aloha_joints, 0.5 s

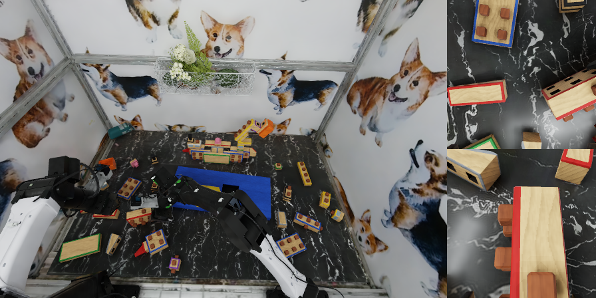R joints 53 141 114 -33 -35 -43, 259 225 48, -23 67 -70, 95 32 -1, 64. L joints 15 68 60 -63 9 22, 249 342 166, 37 -6 -93, -15 -99 1, 85. Camera -49 -51 803, 65 0 -76, 2 -100 2
[0.261, 1.178, 1.051, -1.094, 0.149, 0.388, 0.91, 0.932, 2.453, 1.994, -0.572, -0.607, -0.757, 0.69]

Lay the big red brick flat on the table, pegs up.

[0.261, 1.178, 1.051, -1.094, 0.149, 0.388, 0.92, 0.932, 2.452, 2.002, -0.570, -0.584, -0.750, 0.68]
